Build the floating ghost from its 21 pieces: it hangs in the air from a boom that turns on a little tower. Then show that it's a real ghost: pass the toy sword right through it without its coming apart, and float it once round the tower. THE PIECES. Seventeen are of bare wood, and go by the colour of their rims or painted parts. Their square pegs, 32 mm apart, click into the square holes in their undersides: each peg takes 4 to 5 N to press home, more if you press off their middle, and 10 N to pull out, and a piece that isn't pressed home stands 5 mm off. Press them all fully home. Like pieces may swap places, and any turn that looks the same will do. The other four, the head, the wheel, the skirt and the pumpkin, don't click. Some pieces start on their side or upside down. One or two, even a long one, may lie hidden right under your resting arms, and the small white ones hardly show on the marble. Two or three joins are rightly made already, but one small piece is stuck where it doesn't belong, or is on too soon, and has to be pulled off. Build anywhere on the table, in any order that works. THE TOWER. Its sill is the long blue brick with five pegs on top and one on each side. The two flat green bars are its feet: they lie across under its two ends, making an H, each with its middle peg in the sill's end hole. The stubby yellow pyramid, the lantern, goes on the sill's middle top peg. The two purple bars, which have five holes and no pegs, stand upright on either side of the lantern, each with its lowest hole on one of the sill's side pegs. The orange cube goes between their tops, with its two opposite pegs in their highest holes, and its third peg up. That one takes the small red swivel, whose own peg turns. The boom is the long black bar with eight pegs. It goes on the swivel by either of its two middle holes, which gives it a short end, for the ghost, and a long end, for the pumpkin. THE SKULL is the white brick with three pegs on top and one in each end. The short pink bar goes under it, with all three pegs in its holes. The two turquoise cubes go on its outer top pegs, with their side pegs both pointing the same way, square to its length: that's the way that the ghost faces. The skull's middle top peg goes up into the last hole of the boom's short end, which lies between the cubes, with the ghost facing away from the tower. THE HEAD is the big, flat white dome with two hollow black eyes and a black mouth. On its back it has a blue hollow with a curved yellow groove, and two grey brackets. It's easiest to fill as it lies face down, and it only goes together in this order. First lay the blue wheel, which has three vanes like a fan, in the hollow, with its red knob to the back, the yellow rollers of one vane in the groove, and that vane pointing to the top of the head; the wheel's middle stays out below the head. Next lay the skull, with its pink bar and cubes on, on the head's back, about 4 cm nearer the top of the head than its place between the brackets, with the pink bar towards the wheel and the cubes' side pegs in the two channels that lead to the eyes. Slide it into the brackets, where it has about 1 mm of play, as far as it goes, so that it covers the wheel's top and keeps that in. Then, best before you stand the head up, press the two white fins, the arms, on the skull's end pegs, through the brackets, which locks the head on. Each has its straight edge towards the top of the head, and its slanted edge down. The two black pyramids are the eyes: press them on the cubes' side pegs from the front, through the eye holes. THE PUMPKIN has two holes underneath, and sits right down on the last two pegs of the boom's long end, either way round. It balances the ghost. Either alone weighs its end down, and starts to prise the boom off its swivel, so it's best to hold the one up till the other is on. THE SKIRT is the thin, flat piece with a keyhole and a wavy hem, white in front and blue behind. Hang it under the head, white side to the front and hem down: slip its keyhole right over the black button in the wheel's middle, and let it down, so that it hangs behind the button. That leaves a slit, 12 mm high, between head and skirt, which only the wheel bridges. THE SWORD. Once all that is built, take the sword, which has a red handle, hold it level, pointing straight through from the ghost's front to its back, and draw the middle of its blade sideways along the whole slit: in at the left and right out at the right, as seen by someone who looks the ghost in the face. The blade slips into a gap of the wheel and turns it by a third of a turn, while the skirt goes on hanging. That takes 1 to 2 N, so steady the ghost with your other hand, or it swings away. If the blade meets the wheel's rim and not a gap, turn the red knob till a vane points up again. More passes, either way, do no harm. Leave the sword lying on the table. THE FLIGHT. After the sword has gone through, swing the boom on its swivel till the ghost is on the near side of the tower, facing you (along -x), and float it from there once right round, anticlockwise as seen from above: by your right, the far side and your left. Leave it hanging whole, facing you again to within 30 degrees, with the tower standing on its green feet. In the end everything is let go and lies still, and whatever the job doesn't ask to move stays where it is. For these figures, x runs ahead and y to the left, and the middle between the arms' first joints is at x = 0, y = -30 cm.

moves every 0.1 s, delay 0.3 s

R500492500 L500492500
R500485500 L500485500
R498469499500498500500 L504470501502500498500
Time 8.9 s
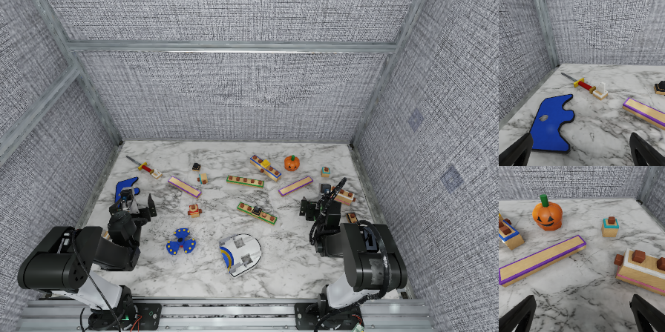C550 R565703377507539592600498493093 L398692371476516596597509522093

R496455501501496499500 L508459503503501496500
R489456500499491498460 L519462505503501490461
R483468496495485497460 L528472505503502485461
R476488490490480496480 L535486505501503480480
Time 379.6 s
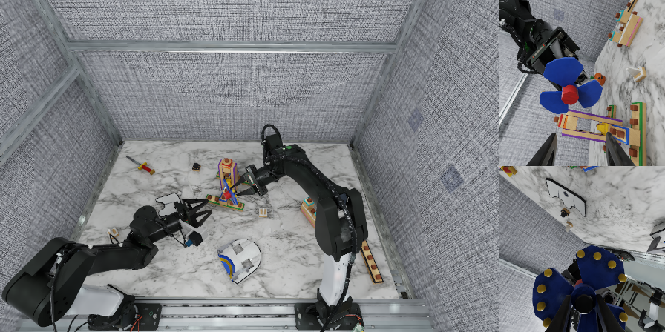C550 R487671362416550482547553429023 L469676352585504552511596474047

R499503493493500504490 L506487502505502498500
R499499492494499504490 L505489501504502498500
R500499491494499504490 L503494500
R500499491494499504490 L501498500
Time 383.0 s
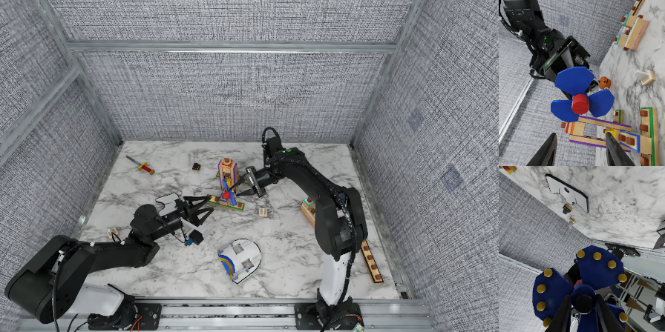C550 R487672362413545481543552426023 L471672352586500550512597478047

R501502495
R501502496
R501501496
R501501496
R501501496
R501501496
R501501496
R501501496
R500501497
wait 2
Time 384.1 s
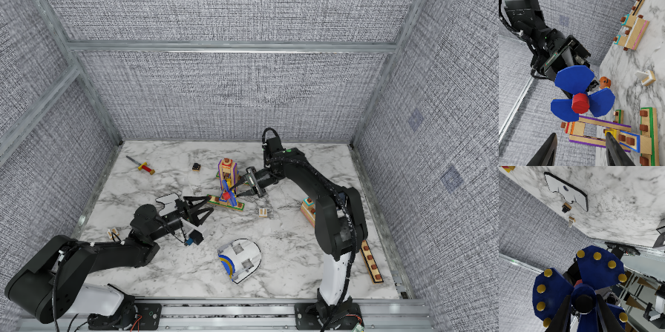C550 R487672362413544480543551426023 L471672352586500550512597478047

hold
L505500502
L510500505
L516499509
L517499511501499499500
L514498512
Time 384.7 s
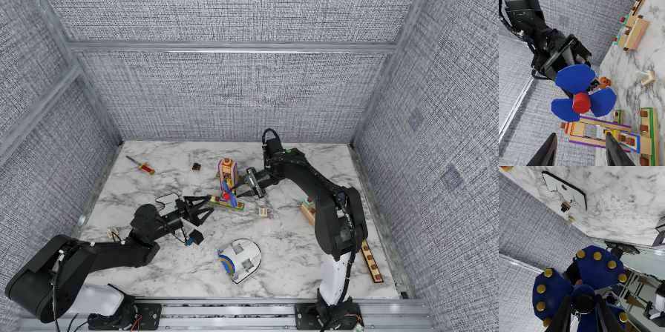C550 R487672361413544479543550425023 L471672352587501550512597478047

L511497511501497498500
L508496510501497498500
L507495509502497498500
L506496508502497499500
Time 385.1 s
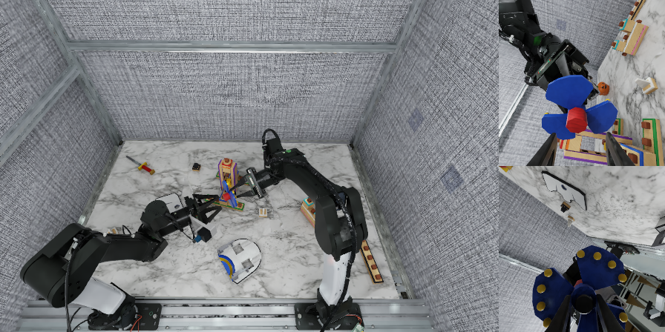C550 R487672361413544479543550425023 L478673354588501547511597477047

L504497506
L504496506
L505498507
L504498507
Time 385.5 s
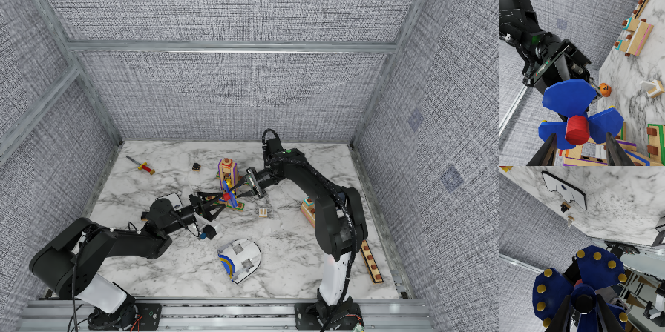C550 R487672361413544479543550425023 L481673356588500547512597477047

L502499505
L499499504
L499499503
L499499503
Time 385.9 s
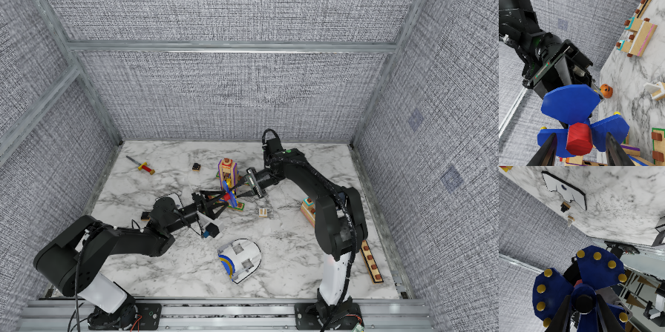C550 R487672361413544479543550425023 L482672357588500548513597478047

L499499503
L499499503
L499499503
L499499503
L499499503500498500460
L499499503500498500460
L499500502500498500476
L499500502500499500477
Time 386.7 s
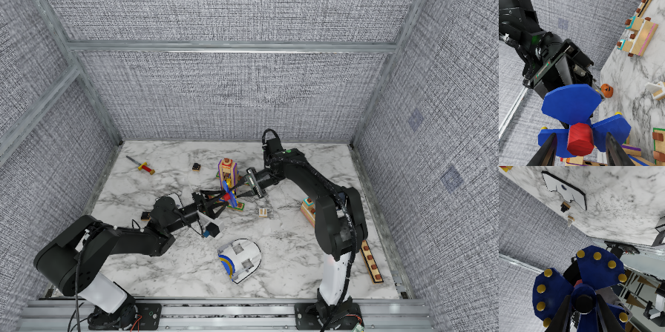C550 R487672361413544479543550425023 L482672358588499548513597478036

L499500502500499500477
L499500502500498500477
hold
L499500502
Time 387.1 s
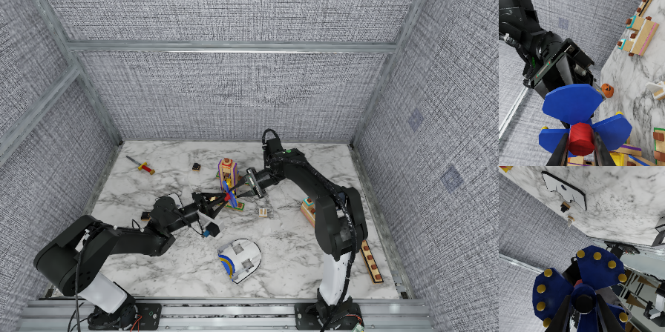C550 R487672361413544479543550425023 L482672358588499548513597478024

L499500502
L499500502
L499500502
hold
L499500502
L499500502
L499500502
L499500502
L499500502
L499500502
L499500502
L498500501
L498500501
L498500501
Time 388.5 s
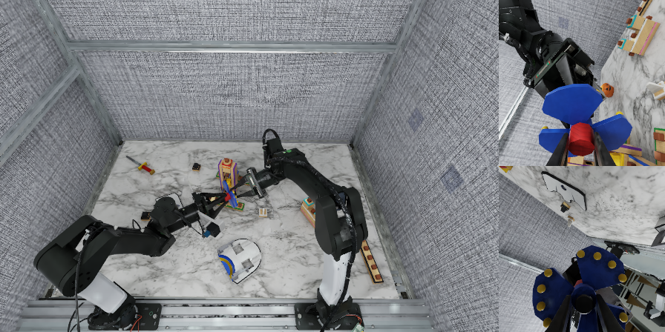C550 R487672361413544479543550425023 L483672358587499549513597478024

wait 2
R500500501500500500515
R500500500500500500515
R500500500500500500513
L502500496500503500490
L503500494500504500490
L503500494501504500490
L503499495501504500490
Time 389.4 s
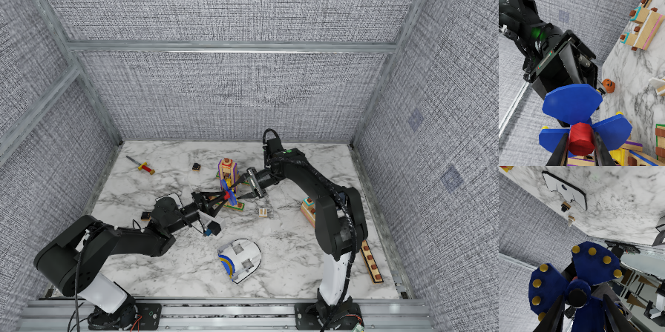C550 R487672361412544479543550425036 L482672359585500552514597478024

L503500495500504500490
L503499495501504500490
L503499495501504500490
R507497501 L503499495501504500490
R513494503 L503499495501504500490
R524489506501500498500 L499500495498502500490
R534484511502500497500 L494500495495500500490
R535490515504499492500 L484500496488496499490
R531502515505498487500 L475499495483492498490
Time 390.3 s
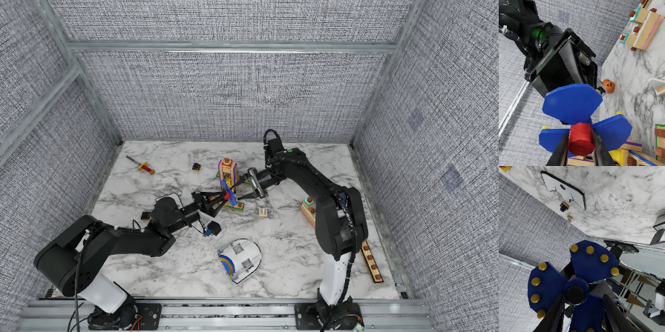C550 R489672361413544479543550425036 L482673359585500552514597478024

R525515514507498480500 L469503496478489498490
R523522515509498475500 L468510496474488498490
R523524518511499472500 L468517497471487498490
R524524522512499471500 L467523497469486499490
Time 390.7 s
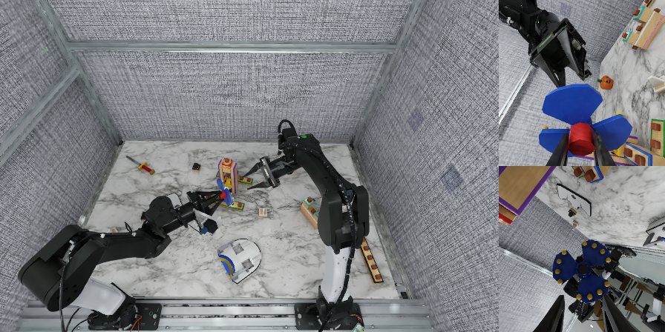C550 R498666368414549484544553428036 L478670359583502556517594471024

R525526524512501470500 L467524496469485498490
R525526526513501470500 L467523496470485498490
R526526526513502469500 L467521496471484497490
R526524528514502470500 L467517497472484496490
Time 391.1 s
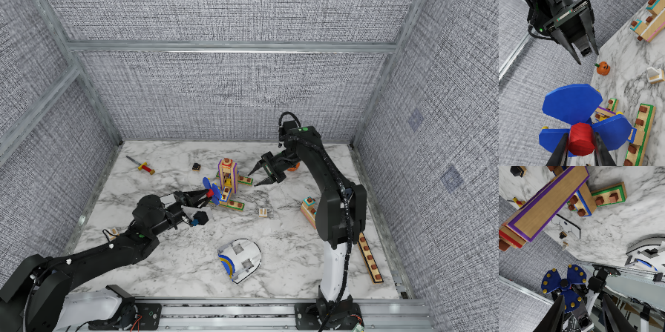C550 R504670374427568491556551434036 L468668359574513566526585455024

R527523530515503470500 L468511497473483495490
R527521533516504470500 L469506498475483494490
R527520536517504470500 L469505497476483494490
R527518538518505471500 L469506496476482494490
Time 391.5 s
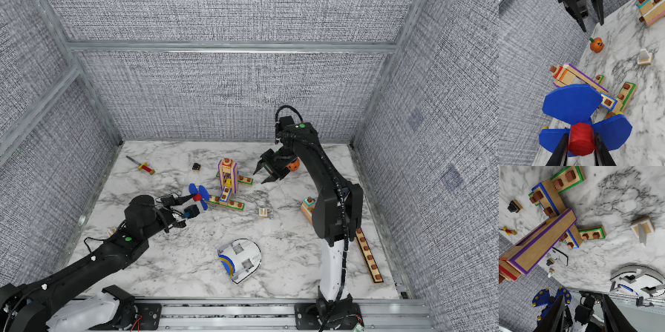C550 R510675380447585501567543439036 L457673358562529573537570440024

R528517539519506471500 L469507495477482494490
R529516540519507471500 L469505495478482493490
R529518539518508471500 L469505495479481493490
R529519538518509471500 L469503494479481493490
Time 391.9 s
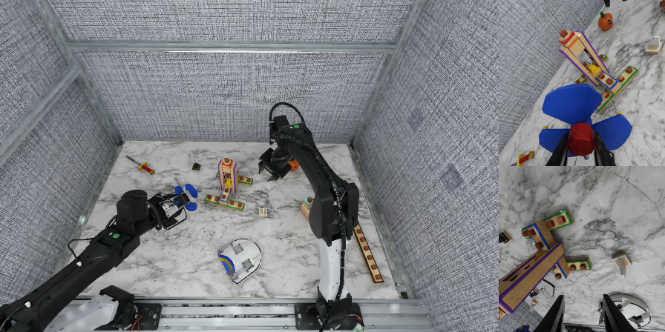C550 R515680387469594514575533443036 L447674358549543576553554435024

R530520538518510471500 L470503493480481493490
R530518538518510471500 L470502493481480492490
R530515539519511471500 L470504493481480492490
R530513540520512472500 L470505493480480493490
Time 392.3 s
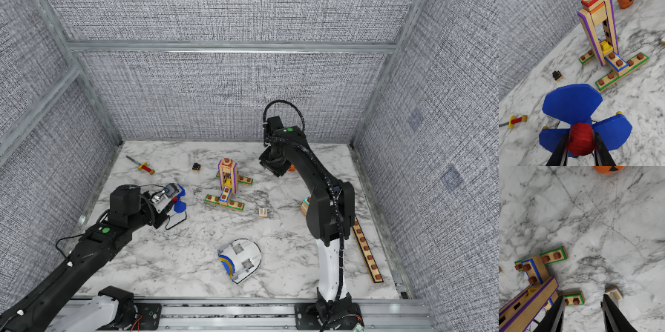C550 R521684395492595530579524444036 L437675358536555575569538438024

R531512539520513472500 L470506494480479493490
R531510539521513472500 L471506493481479493490
R531508538521514472500 L471507492481479493490
R531507537521515472500 L471507492482479493490
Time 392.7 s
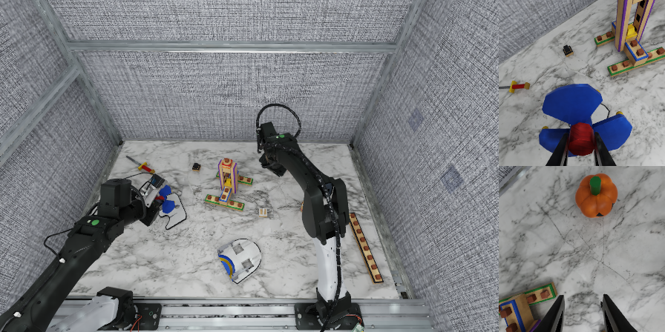C550 R527690404516589543580514442036 L426674357524566571584523451024

R530504535521515473500 L472506492483479493490
R528502530519514474500 L475505492484481494490
R525498525517512478500 L481504492487485495490
R520494519515510482500 L485504493489487496490
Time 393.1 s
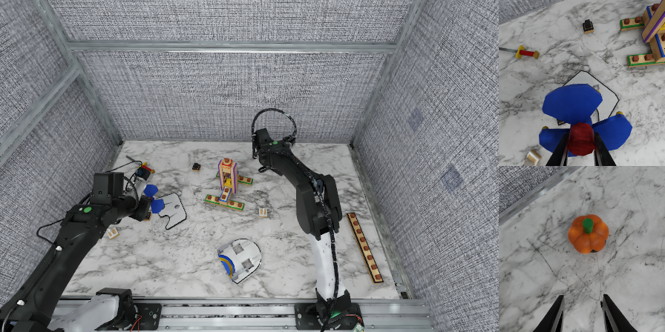C550 R534695413538576553577506436036 L416675357512576564594511469024

R517492515513509485500 L487504493490489496490
R515492511510508487500 L488503494491490496490
R514495509508508488500 L489502495492492497490
R513497508507507489500 L491502495493493497490
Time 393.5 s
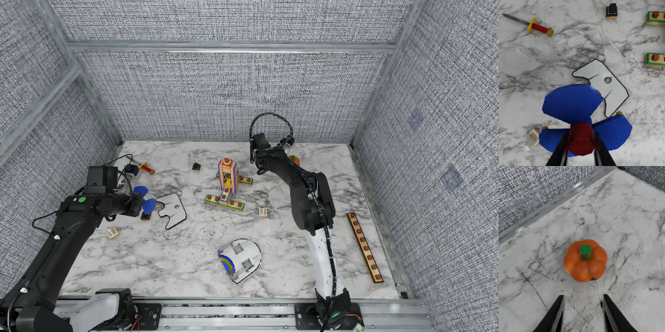C550 R538698419553563557572502431036 L410676356505582556599505485024

R511495507507506491500 L492502495493493497490
R510491507507506492500 L492503495493493497490
R509491505506505493500 L494502495494495498490
R508492504506505493500 L497502495495497498490
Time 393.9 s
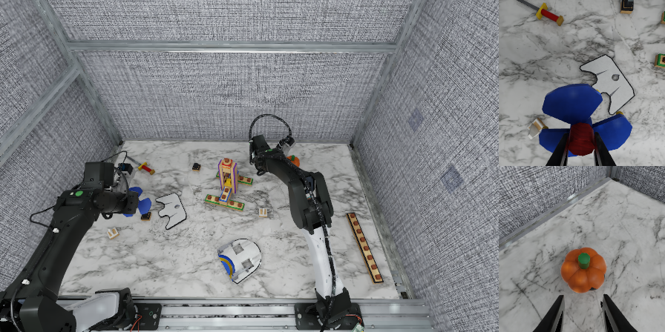C550 R540699421558558558571500429036 L406676356502585552600502494024

R508492504505505493500 L499501496497499498490
R508493504505505493500 L500501497497499498490
R508493503505505493500 L500501497
R508493503505505493500 L501501497
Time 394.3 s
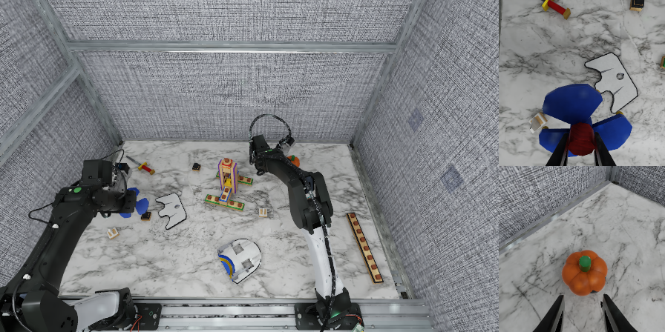C550 R540698421558556558570501429036 L404676355500587549600501499024

R508494503505505494500 L501501497
R508494503505505494500 L501501497
R508494503504505494500 L501501498
R508494503504505494500 L501501498
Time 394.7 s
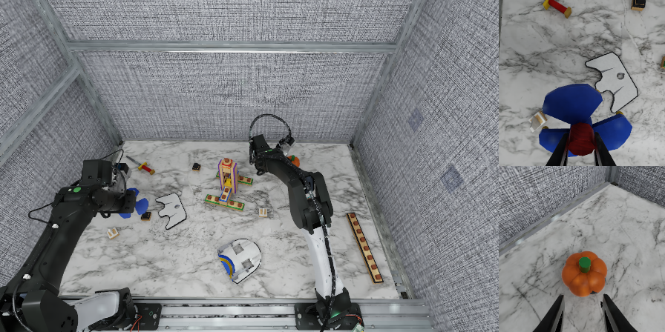C550 R541698421559556558570501429036 L404676355500587549600500500024

R508494503504505494500 L501501498
R508494503504505494500 L501501498
R508494503504505494500 L501501498
R507494502504504494500
R506494501504503495500
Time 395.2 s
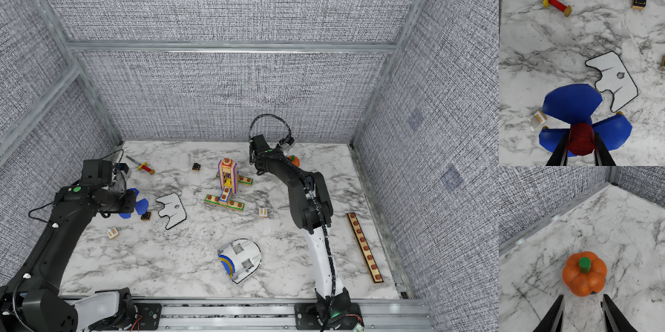C550 R541698422559556558570501429036 L404677355500588548600500500024

R504494501503502497500 L501501498
R503495501503502498500
R503496500502502498500
R502497500
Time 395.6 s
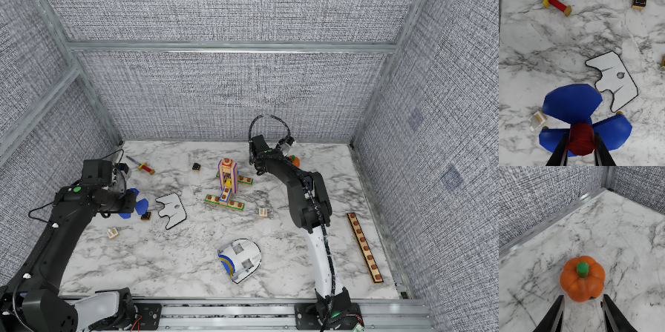C550 R542697422562552558568499427036 L404677355500588548600500500024

R502497501
R502497501
R502497501
R502497500
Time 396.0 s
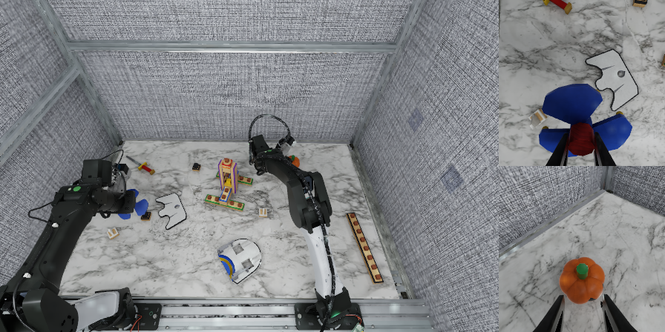C550 R542697422563552558568499427036 L403677355500588547600500500024

R502497500
R502497500
R502497500
R502497501
R501497501
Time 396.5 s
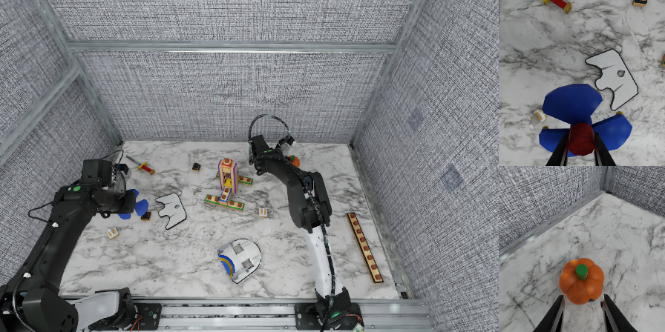C550 R542697422563551558568499426036 L404677354500588547600500500024

R501498500
R504501504
R508504507
R511508511
R513508513
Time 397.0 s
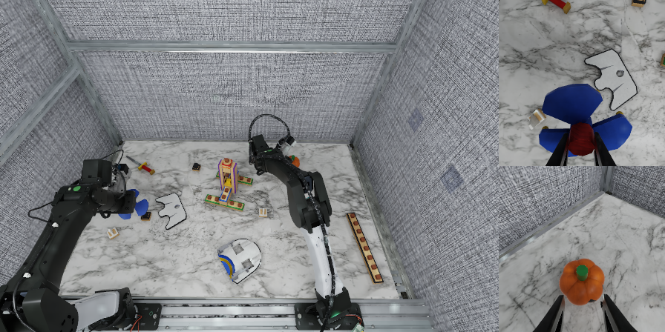C550 R542697422563551558568499426036 L404677354500588547600499500024

R514506514
R509502512
R505501511
R503501510
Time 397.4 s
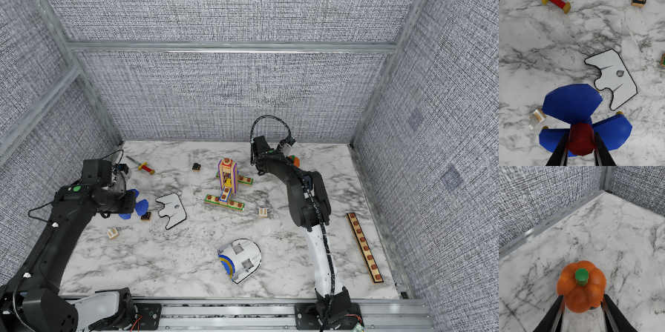C550 R545700424565551557567498426036 L404677354500588547600499500024

R504502509
R506504509
R505504509
R504503509
